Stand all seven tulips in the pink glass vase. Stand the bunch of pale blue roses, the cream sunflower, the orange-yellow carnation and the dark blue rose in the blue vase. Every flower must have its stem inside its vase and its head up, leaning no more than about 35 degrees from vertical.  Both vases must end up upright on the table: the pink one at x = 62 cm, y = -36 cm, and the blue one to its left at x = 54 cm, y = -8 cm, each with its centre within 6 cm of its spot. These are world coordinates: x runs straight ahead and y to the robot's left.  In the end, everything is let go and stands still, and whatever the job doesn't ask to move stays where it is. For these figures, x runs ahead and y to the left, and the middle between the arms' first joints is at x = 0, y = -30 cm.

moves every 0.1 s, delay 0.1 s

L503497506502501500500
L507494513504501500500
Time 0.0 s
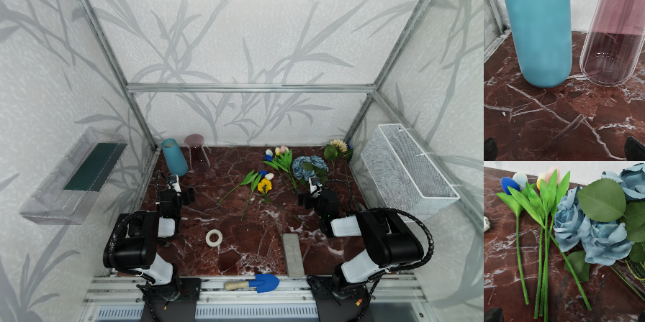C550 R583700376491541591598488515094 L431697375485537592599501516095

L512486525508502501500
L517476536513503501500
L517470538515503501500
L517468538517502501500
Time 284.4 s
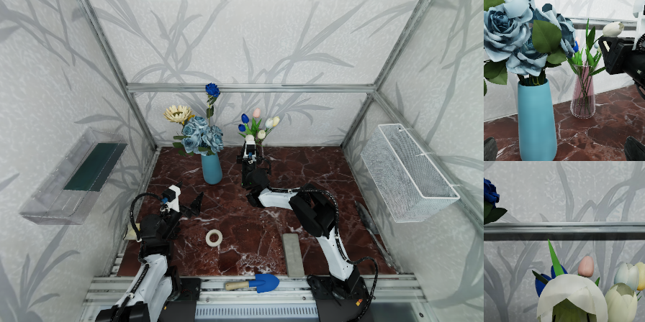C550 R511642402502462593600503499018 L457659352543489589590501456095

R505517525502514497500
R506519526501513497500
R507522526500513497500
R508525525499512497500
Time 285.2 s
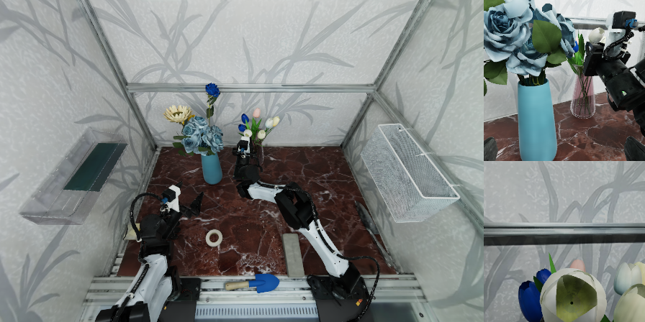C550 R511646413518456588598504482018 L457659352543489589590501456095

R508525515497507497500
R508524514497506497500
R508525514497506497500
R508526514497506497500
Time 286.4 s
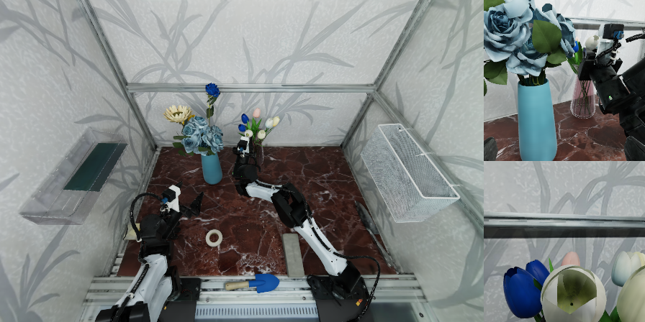C550 R512650418524456586597504475018 L457659352543489589590501456095

R505519507497503497500
R504512505498502498500
R502502501
R500496499
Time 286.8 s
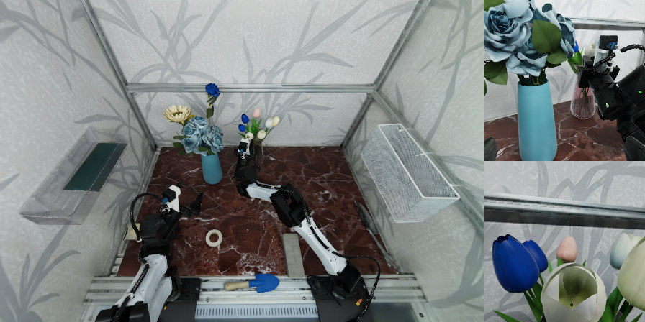C550 R514656420525458587596500473018 L457659352543489589590501456095

R499496499
R499496499
R499496499
R499498499
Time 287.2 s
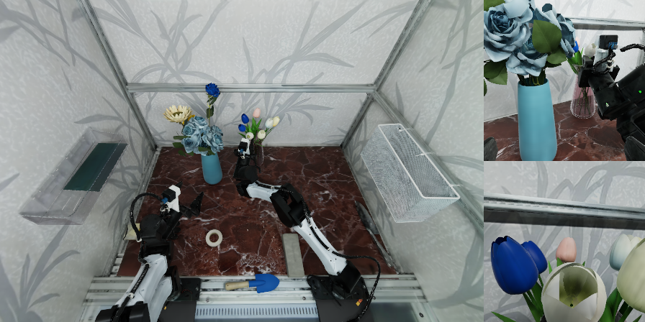C550 R514656420525457587596500473018 L457659352543489589590501456095

R499498499
R500498499
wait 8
R500500500
R500501499
R499504499500500500505
R499508498499500500505
R499512498498500500511
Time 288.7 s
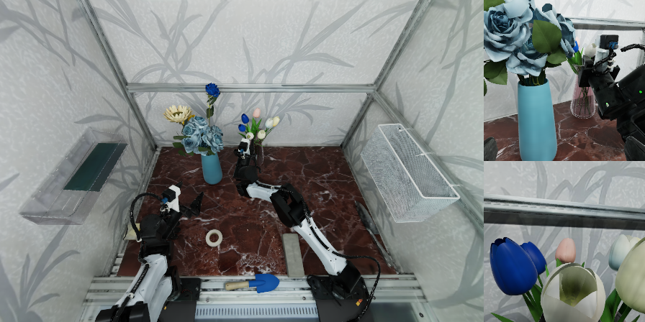C550 R514656420525457587596501473021 L457659352543489589590501456095

R498516497497500500509
R498517494495500501516
R496517491494499503512
R492514483491497504512
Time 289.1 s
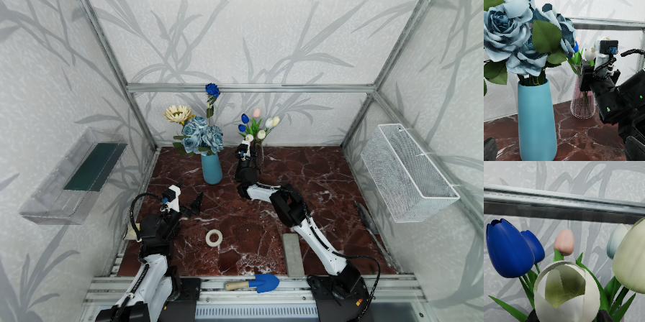C550 R514661419525460588596499472039 L457659352543489589590501456095

R488504477491496506506
R486495470489493507500
R486492467488492508500
R492495466487489506500
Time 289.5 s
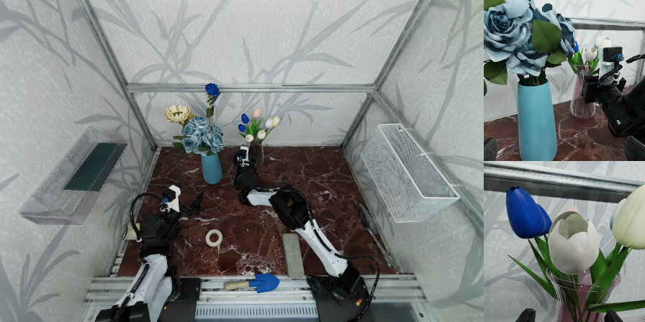C550 R512666412521471593597497477047 L457659352543489589590501456095

R496498469487489506500
R499502477489490504500
R498502483490490503500
R496505485491490502500
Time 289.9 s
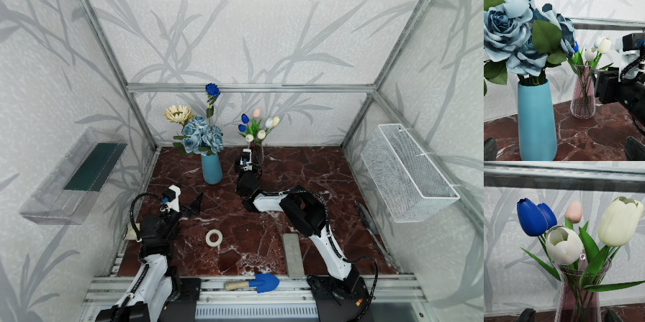C550 R512663402514483598599500486047 L457659352543489589590501456095

R495505485492490501500
R494503486494491501500
R494501488495492501500
R494501490496493501500
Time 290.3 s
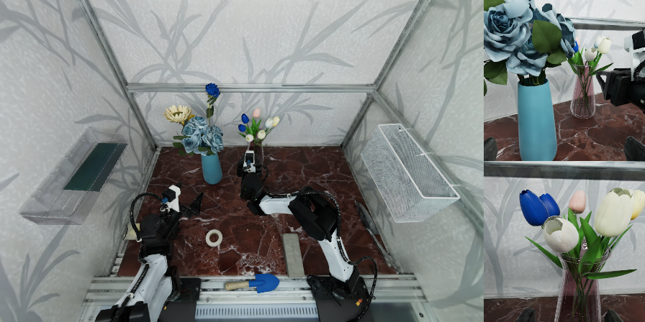C550 R513664398507490599600500493047 L457659352543489589590501456095

R495500491496494501500
R495499490496494501500
R496499489496493501500
R495498491497495501500
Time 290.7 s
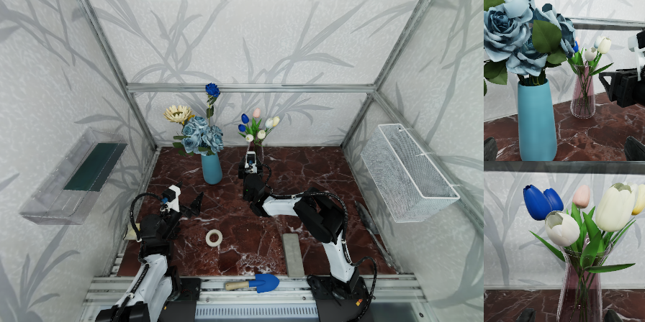C550 R514664396502494600600500498047 L457659352543489589590501456095

R494499494498496501500
R494500496499497501500
R494500496
R495500496
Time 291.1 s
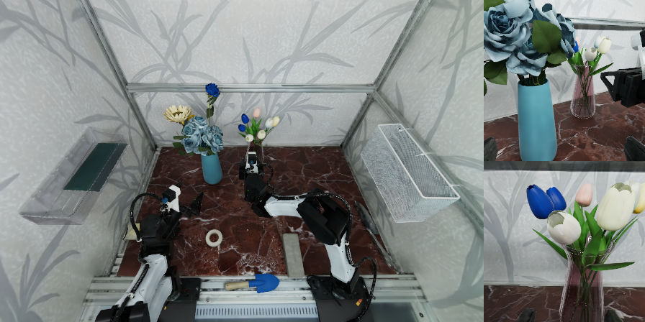C550 R514664395500496600600500500047 L457659352543489589590501456095

R495500496
R496499497
R498498498
R500498499
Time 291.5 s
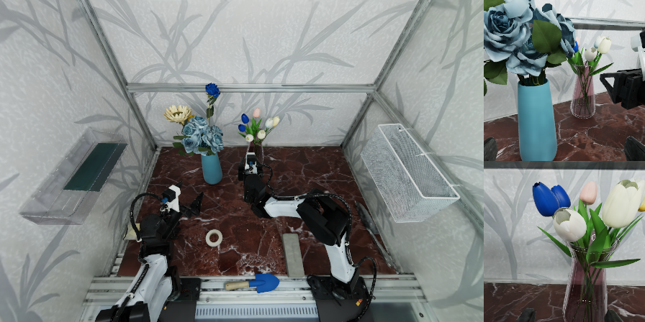C550 R512664394498496600600500502047 L457659352543489589590501456095

hold
hold
hold
hold
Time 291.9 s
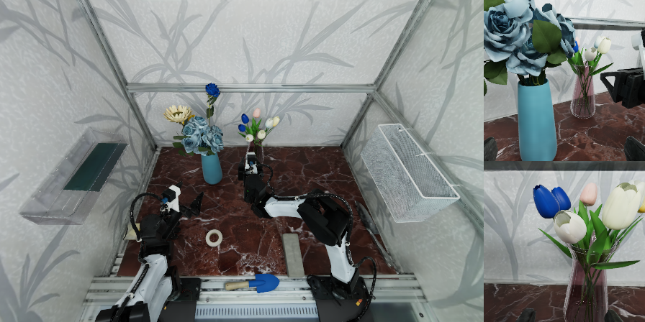C550 R512664394498496600600501502047 L457659352543489589590501456095

hold
hold
hold
hold
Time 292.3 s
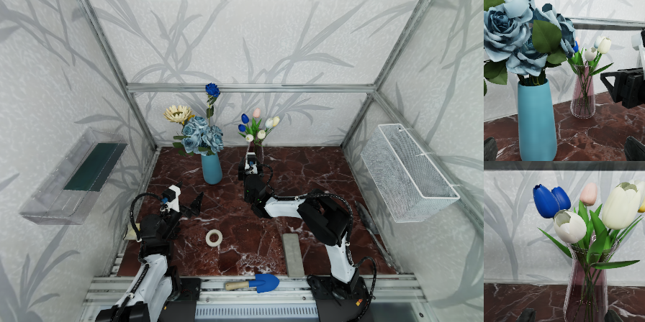C550 R512664394498496600600501502047 L457659352543489589590501456095

hold
hold
hold
hold
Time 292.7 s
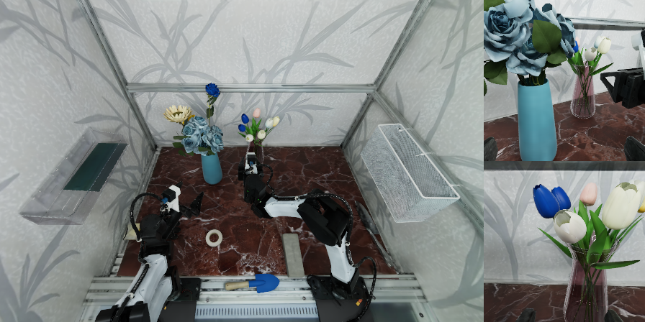C550 R512664394498496600600501502047 L457659352543489589590501456095

hold
hold
hold
hold
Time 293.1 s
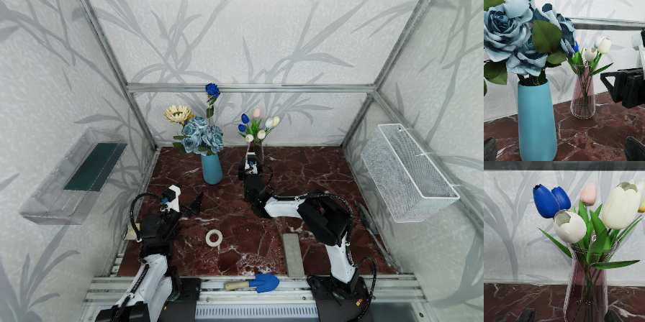C550 R512664394498496600600501502047 L457659352543489589590501456095

done
